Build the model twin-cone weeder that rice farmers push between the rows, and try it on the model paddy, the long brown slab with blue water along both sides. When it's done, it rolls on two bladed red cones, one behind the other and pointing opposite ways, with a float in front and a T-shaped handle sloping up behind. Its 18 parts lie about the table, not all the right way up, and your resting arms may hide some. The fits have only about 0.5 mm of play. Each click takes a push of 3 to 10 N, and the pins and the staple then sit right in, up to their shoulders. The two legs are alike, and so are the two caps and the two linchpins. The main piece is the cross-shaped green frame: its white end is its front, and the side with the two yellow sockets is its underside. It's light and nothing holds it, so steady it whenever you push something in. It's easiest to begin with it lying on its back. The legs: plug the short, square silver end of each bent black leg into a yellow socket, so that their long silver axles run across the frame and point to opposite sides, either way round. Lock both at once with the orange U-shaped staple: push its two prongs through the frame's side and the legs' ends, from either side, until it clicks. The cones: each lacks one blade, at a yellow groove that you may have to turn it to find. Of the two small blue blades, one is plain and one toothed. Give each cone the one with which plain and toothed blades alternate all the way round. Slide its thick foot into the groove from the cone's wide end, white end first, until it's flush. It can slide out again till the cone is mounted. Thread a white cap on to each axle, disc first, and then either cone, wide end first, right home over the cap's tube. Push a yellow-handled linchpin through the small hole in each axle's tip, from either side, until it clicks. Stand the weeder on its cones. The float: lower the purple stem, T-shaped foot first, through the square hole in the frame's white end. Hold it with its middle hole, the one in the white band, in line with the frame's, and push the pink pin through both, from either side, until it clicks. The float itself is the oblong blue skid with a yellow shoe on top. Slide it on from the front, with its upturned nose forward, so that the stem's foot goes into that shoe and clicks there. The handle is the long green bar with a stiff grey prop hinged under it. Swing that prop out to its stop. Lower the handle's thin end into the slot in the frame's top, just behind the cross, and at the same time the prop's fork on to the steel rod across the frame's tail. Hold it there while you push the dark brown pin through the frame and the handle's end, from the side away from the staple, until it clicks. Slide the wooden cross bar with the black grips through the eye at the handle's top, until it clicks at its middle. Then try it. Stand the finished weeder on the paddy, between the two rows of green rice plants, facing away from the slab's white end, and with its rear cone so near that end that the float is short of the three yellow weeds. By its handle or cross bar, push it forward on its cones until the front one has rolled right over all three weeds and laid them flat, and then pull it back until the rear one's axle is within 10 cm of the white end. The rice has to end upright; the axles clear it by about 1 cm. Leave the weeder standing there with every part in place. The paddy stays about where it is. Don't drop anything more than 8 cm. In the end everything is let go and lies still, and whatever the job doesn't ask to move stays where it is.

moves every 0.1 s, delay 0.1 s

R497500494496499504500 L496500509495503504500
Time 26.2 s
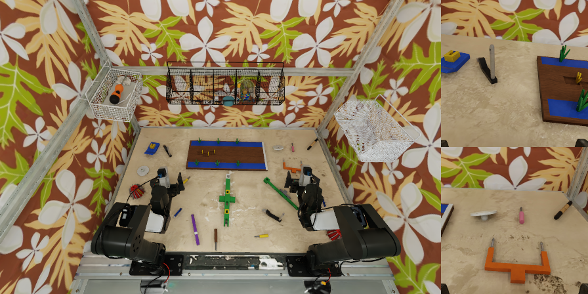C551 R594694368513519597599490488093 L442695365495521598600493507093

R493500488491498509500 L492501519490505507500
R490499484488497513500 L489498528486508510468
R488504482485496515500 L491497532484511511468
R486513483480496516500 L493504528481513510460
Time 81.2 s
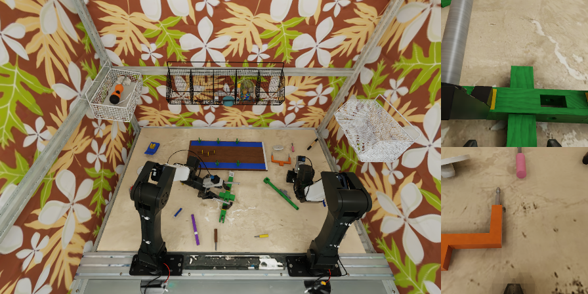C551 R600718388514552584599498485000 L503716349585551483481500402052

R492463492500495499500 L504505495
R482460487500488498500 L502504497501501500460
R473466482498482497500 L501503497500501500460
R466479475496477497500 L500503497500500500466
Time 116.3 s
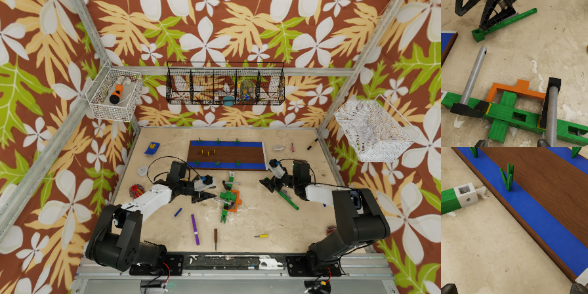C551 R556704372435551556564497577080 L497691339587547515512508401033

R534500542502520501500 L509460501512473494500
R534500542502520501500 L508463505512471493500
R534499542503520501500 L506466506511469492500
R535498543503521502500 L504470507511468492500
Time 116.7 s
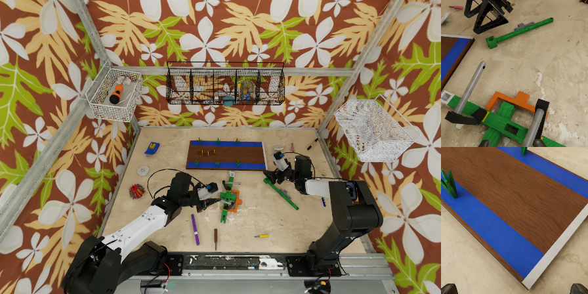C551 R564705385445550567577498564080 L501686332583544535531515406032

R536499543504521502500 L503471507512467491500
R537500543504521502500 L501472508513467490500
R537500543504521502500 L499474509513466490500
R538500542505521503500 L498475510513465489500
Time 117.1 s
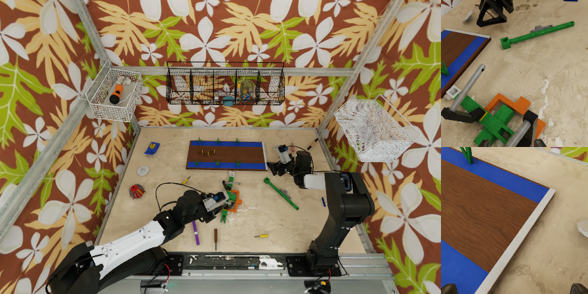C551 R572706397458548577587498549080 L506687327573542553549522416032

R538500542505522503500 L497476509513464487500
R538504541505522503500 L497480508513464486500
R538506541505522503500 L496482508513464485500
R531504529504516503500 L493476512511470484500
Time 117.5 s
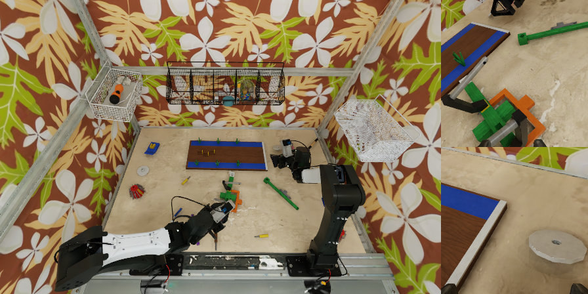C551 R580709410472544585595499532080 L509691323558538572565532431032

R524501516503511502500 L494477510511470483500
R517496506503507500500 L496481505512470482500
R512495504503505500500 L501495498512470483500
R510497503502504499500 L502496498511470482500
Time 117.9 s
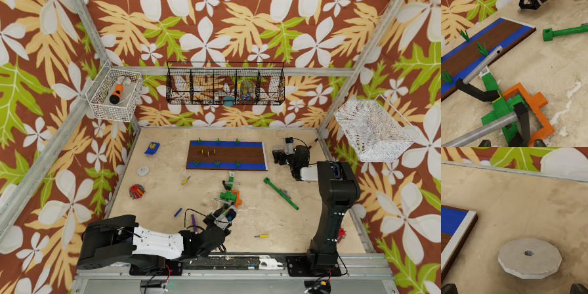C551 R584709414477542588597501525080 L509697321542530586577539449032

R510498502501503499500 L502484503510474478500
R509499502 L503479504508479477500
R509499501 L502483504506483479500
R509499501 L502490502505486483500
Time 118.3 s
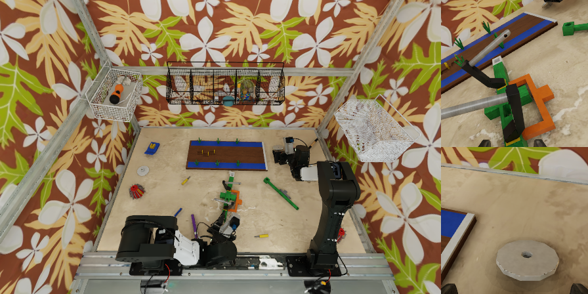C551 R584709414478542588597501524080 L509701321527521594586538466032

R508499501 L504493501504489485500
R508499501 L504491500504491486500
R509499501 L505490501503492486500
R509499502 L505489500503492487500
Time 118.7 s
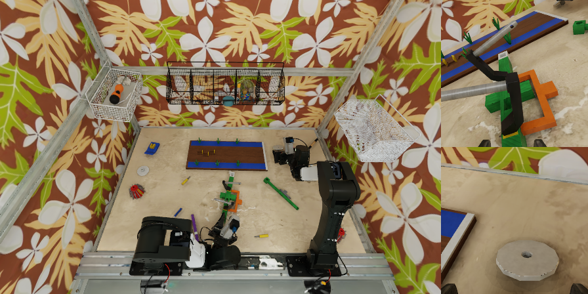C551 R584709414478542588597501524080 L509704320522518596589536472032

R508499501 L506490500503493487500
R508499501 L505492500503493489500
R509499501 L504493501503494490500
R508499501 L504489501502494490500
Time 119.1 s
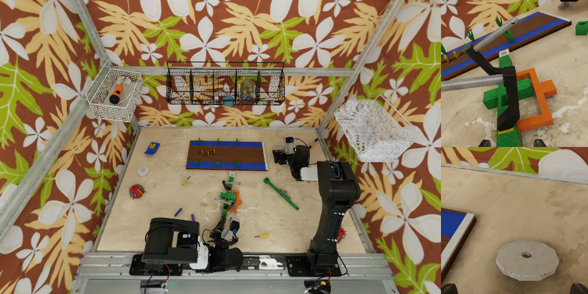C551 R584709414478542588597501524080 L509706320520516597591534476032

R508499501 L504486501502495490500
R509499502 L505485501502496491500
R508499502 L504485501502496492500
R508499501 L504485502502496492500
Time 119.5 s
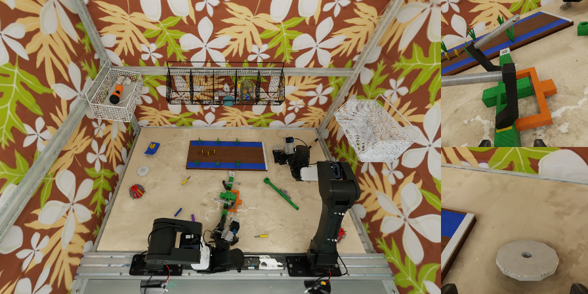C551 R584709414478542588597501524080 L509706320519516597592532477032

R508499501 L504485502502496492500
R508499501 L504485502502497493500
R508499501 L504485502502497493500
R508499501 L504485502502497493500
R508499501 L504486502502496493500
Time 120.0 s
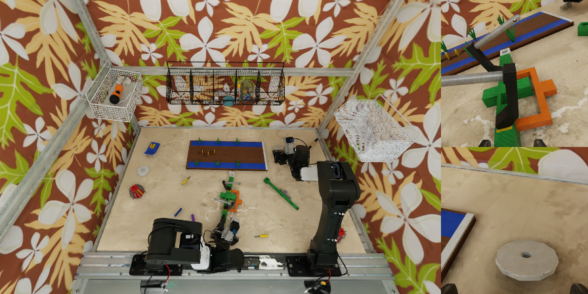C551 R584709414478542588597501524080 L509706320519516597592532477032

R507499501 L504486501502497493500
R505499501 L503487501502497493500
R502499501 L502488501502497494500
R502499501 L502488501501497494500
